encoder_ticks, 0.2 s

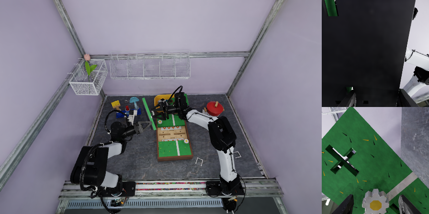R joints 30 123 90 18 -68 87, 383 100 213, -15 98 -10, -18 -12 -98, 55. L joints -5 84 25 63 61 -60, 309 124 210, 40 -91 4, -52 -19 83, 53. Camera -118 54 877, 64 0 -77, -1 -100 -1
2392,3448,3070,2251,1270,3041,55,1987,3002,2328,2770,2737,1371,53

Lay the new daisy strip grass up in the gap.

2392,3447,3069,2255,1275,3045,12,1987,3002,2328,2768,2737,1370,13
